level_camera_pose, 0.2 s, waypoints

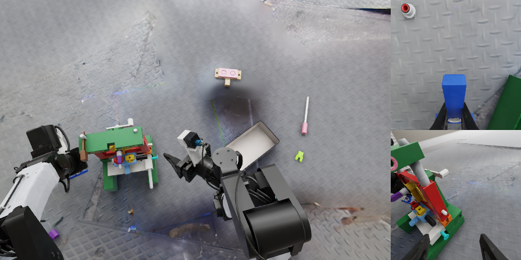R -58 726 223, -79 27 56, 61 19 77, 63. L -376 802 197, -21 94 26, 88 7 46, 17. Camera 875, 0 93 36, 100 0 0
R486682306421527556561519577063 L406700299479594526588507546017

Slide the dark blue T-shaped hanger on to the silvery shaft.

L403691302463579549584505555000
